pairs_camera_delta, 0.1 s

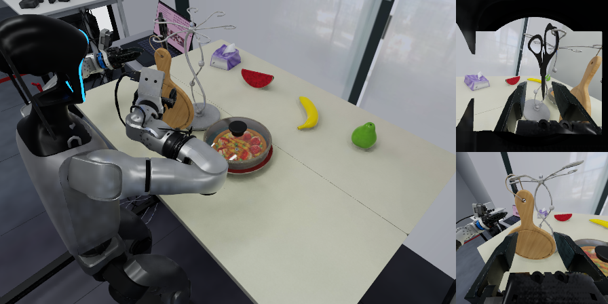R -170 -163 765, 12 -64 76, 97 23 4, 60. L -280 -314 948, 98 -21 -6, 6 52 -86, 43. Camera 666, 0 -71 -70

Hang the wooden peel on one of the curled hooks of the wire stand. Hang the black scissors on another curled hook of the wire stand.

done
